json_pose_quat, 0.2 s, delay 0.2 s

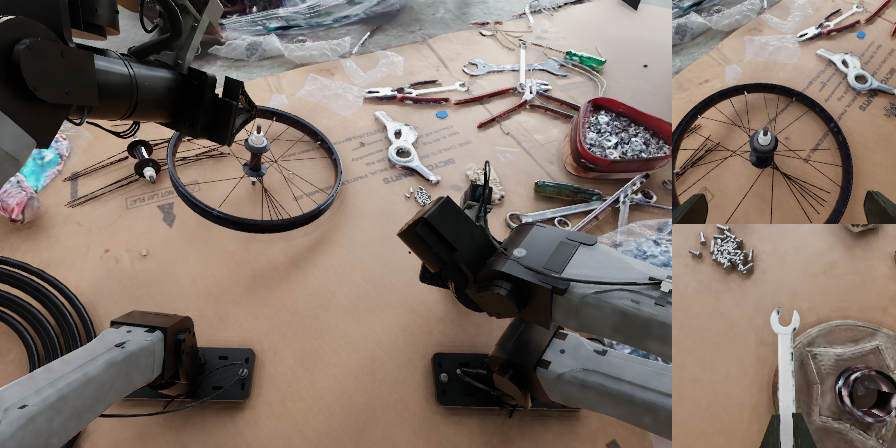R 172 -168 49, 58 -13 -80, -24 -97 -1, 8. L 275 160 264, 69 -32 -65, -42 -91 -1, 91. Camera -83 5 549, 53 2 -85, 2 -100 -1
{"right": {"position": [0.172, -0.168, 0.049], "rotation": [0.034, 0.943, -0.114, 0.311], "gripper": 0.008}, "left": {"position": [0.275, 0.160, 0.264], "rotation": [0.088, 0.885, -0.198, 0.411], "gripper": 0.091}}

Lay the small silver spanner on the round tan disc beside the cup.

{"right": {"position": [0.166, -0.174, 0.025], "rotation": [0.048, 0.947, -0.104, 0.301], "gripper": 0.001}, "left": {"rotation": [0.089, 0.885, -0.198, 0.411], "gripper": 0.092}}
